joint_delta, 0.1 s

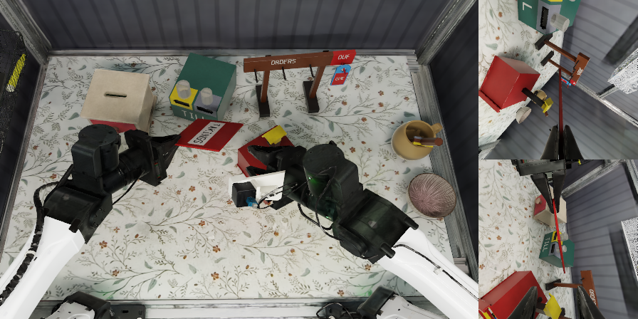R joints 42 67 62 -21 -5 -61, 270 -35 304, 59 68 -44, 64 -7 77, 36. L joints -20 67 52 -11 22 -107, 334 122 255, 65 -63 -43, 59 7 80, 4. Camera 1 2 928, 40 -1 -92, -1 -100 1

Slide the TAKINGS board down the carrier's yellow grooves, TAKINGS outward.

R514541566435491412501 L502500496494511494496
